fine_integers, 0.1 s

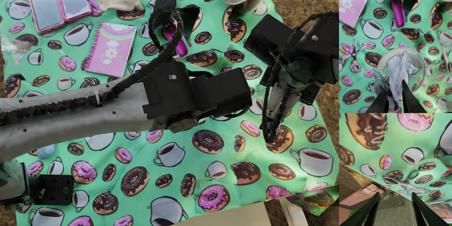R 233 -184 69, 20 -12 -97, 46 89 -2, 63. L 182 30 113, 38 1 -93, 28 -95 11, 24. Camera -7 -2 694, 27 11 -96, 3 -99 -11
23305,-18434,6875,6875,28343,-1037,6342,18227,3013,11335,29996,4671,5882,2354

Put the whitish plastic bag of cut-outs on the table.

24044,-17792,7632,3554,28154,-707,6353,18225,2994,11334,29994,4672,5884,1559
